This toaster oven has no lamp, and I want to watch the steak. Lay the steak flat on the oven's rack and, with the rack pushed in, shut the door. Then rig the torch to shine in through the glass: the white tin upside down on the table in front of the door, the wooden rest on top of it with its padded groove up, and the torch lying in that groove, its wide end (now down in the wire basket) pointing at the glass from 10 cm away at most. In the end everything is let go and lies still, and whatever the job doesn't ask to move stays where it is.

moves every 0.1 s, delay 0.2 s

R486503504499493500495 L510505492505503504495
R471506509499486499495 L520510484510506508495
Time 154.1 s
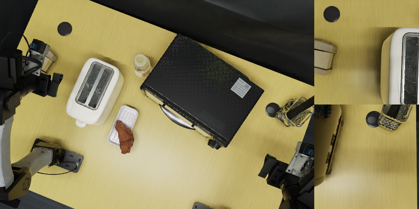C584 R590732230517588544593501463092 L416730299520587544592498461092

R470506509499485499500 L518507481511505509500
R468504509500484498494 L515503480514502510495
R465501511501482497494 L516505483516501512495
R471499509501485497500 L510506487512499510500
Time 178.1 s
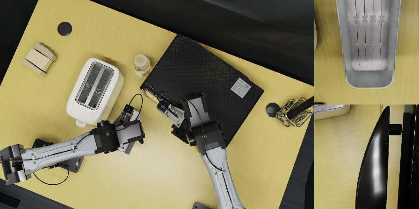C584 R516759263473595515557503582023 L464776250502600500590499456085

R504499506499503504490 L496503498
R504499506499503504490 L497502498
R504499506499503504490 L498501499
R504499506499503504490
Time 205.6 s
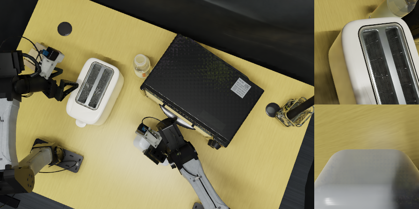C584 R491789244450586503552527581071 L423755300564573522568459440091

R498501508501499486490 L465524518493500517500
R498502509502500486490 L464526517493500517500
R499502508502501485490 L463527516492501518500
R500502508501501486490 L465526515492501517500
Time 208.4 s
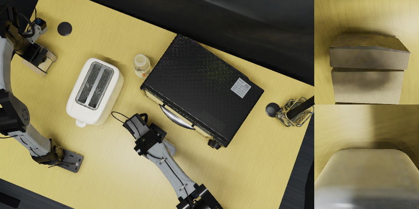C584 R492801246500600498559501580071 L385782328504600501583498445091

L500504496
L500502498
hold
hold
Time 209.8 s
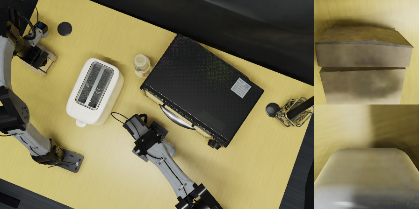C584 R493802244503600496560502580091 L384786324504600495583494444091

R495443511505505510500 L509489495504498501500
R497445509504506511500 L509490495503498501500
R496455509504505511500 L508491497503499501500
R499461507502508512500 L508491497503499501500
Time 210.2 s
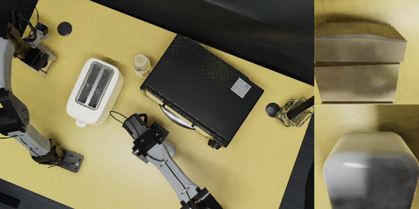C584 R493792245502600496561502580091 L385785323504600495583494445091

R502464504500509513500 L508491497503499501500
R502463503500510514500 L508490496504498501500
R501463503501510514500 L507490496504498501500
R500467501500508512500 L507490497504499501500
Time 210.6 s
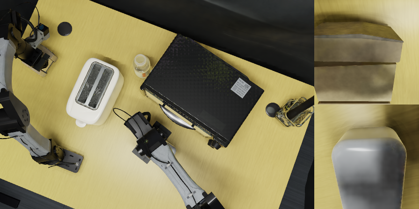C584 R494787245495600495566507575091 L386785322504600495583494445091

R501471498499508511495 L506491500504498501500
R501474498498509511495 L505492500503498501500
R502473497497510512500 L504493501503498501500
R503473496497510512500 L503493501503497501500
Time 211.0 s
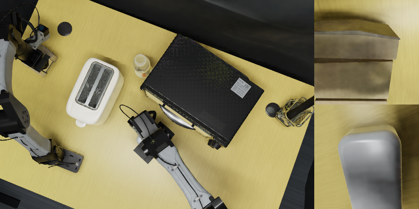C584 R494783244489599493569513571088 L386785322504600495584494446091

R502477497498508510500 L504493501503498500500
R502481497499505508500 L504493501503498500500
R502483497499503506500 L504493501503498500500
R503484498500503505500 L504493501503499501500
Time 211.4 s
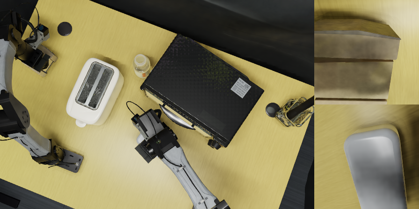C584 R494780244482598491574520565087 L386785322504600495584494447091

R503484499501502505500 L504493501503499501500
R503484500501502505500 L504493501503499500500
R502486499501502504500 L503494501503499500500
R501491499 L502497500
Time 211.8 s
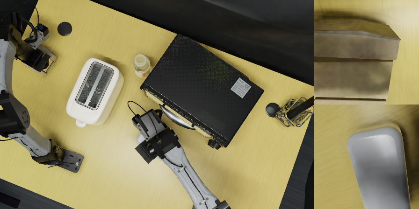C584 R495779244479597491574521564087 L386784322503600496585495448091

R500497499 L502500499
L501502499
hold
hold
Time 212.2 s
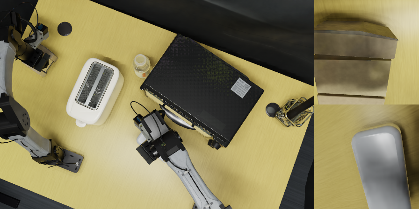C584 R495776243477597492574523563087 L387783322503600498585496448091

hold
L496507502500501500500
L494511504500502500500
L492514504
L494512502498503500500
L493515500497503500500
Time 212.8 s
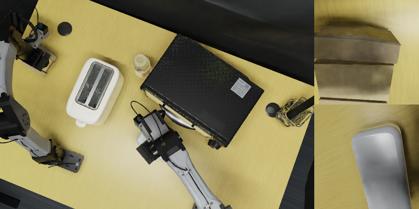C584 R495776243477597492574523563087 L387784323503600500585498448091

L492517500496503500500
L491519500496503500500
L490520501495502499500
L490520500495502499500
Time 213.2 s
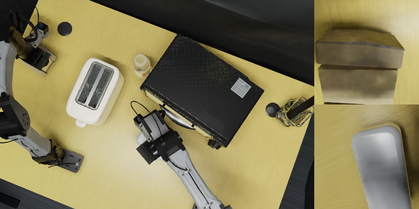C584 R495776243477597492574523563087 L386785325502600502584499446091

L490519501496502499500
L492515501497502500500
L494512500497502500500
L494512498496502499500
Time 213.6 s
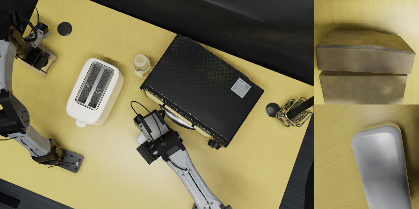C584 R495776243477597492574523563087 L385787326502600501584499445091

L495512498496501499500
L495512499496501499500
L494512498496501499500
L495509499497501500500
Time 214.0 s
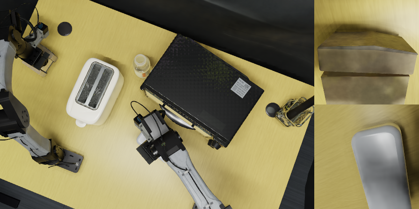C584 R495776243477597492574523563087 L384788325503600500583498445091

L497503500
hold
hold
hold
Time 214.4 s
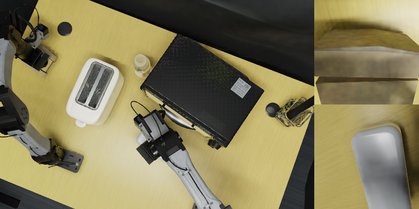C584 R495776243477597492574523563087 L383790325503600498583496444091

L498504501
L497509501
L497513500
L498515497
L500516494
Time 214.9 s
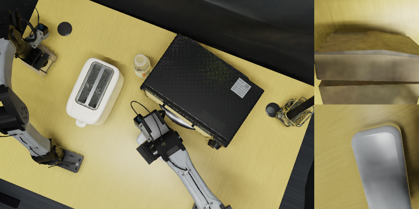C584 R495776243477597492574523563087 L383791326503600500583498444091

L500515494
L500518494
L500521494
L500523493
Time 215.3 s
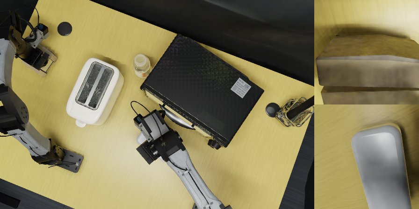C584 R495776243477597492574523563087 L382792326503600500583498444091

L500523493497499500500
L500523493496499500500
L500523493496499500460
L500523493496498500460
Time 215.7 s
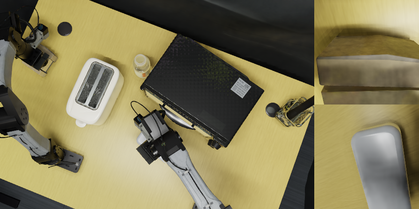C584 R495776243477597492574523563087 L383792326503600502582498443091

L500500500500500500500
L500500500500500500520
L500500501500500500520
L500500500500500500510
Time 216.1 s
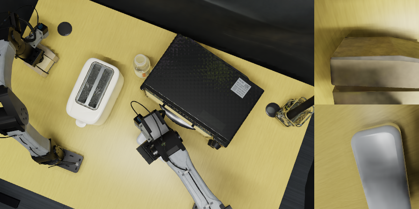C584 R495776243477597492574523563087 L383792327503600503583499444062

hold
hold
L501495498499500500506
L503489496498499500506
L504490496498499500517
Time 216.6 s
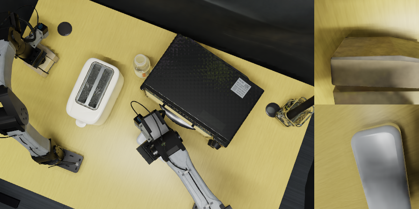C584 R495776243477597492574523563087 L382792327503600503582499443075

L505492498499499501515
L506495496498498501507
L505495497
L504495500
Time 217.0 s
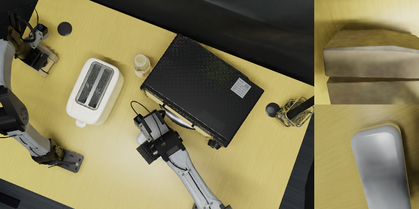C584 R495776243477597492574523563087 L383791325504600498583496444091

L504495502
L504495502
L504495502
L504495502
L504495502
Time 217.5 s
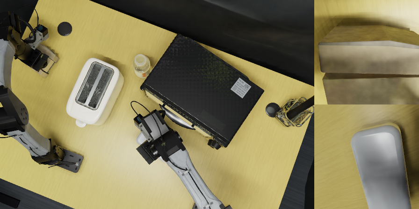C584 R495776243477597492574523563087 L383791324504600498583496444091

L502496502
L501496501
L500497501
L500497500
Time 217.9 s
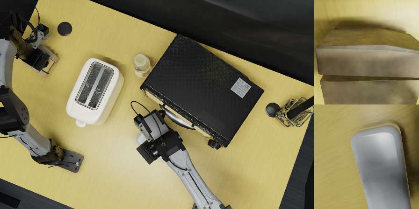C584 R495776243477597492574523563087 L384790325503600498584496445091

L500497500
L500497500
L500497500
L500497500
L500498500
L500498500
L500498500
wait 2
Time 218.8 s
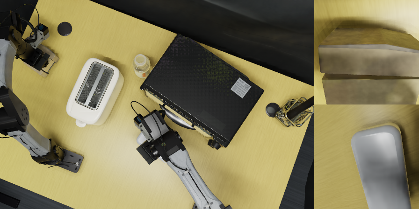C584 R495776243477597492574523563087 L384790325503600499584497445091

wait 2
L500503499
L501507499500501500500
L501508498
L501511496
L501513495
L501514495
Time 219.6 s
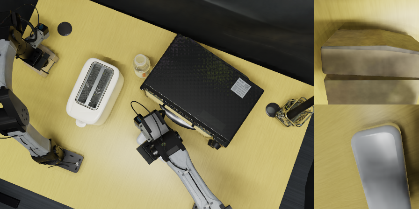C584 R495776243477597492574523563087 L384790325503600499584497445091

L501515495
L501516495
L501517494497501499500
L501514495497501500500
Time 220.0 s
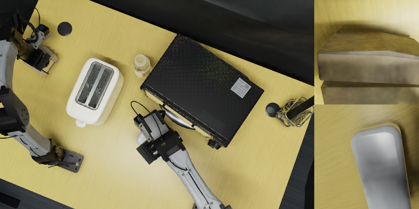C584 R495776243477597492574523563087 L384792325503600500584498445091

L501516495497501499500
L501519495497501499500
L501521494496501499500
L501519493496501499500
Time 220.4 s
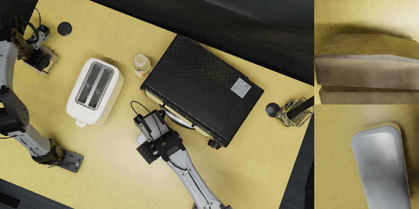C584 R495776243477597492574523563087 L384793325503600501584498445091

L501517493496501499500
L501517493496501499500
L501516494496501499500
L501515493496501499500
